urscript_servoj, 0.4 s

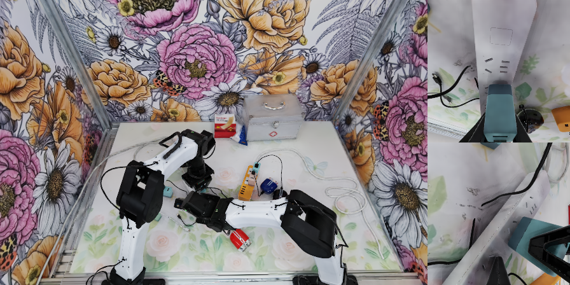R joints 65 117 74 -17 30 -24, 279 81 45, 64 17 -75, 76 -24 60, 0. L joints -29 122 102 -76 11 -66, 319 93 77, -19 -10 -98, 60 -80 -3, 26. Camera -130 51 881, 65 -1 -76, -2 -100 0
servoj([1.1307, 2.0335, 1.2919, -0.2993, 0.5193, -0.4103]) # right
rq_move(255) # right
servoj([-0.5059, 2.1327, 1.7769, -1.3287, 0.1838, -1.1433]) # left
rq_move(184) # left

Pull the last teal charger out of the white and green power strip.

servoj([1.1323, 2.0698, 1.2728, -0.3581, 0.4668, -0.4125]) # right
servoj([-0.5031, 2.0671, 1.8422, -1.4089, 0.2471, -1.1449]) # left
rq_move(255) # left
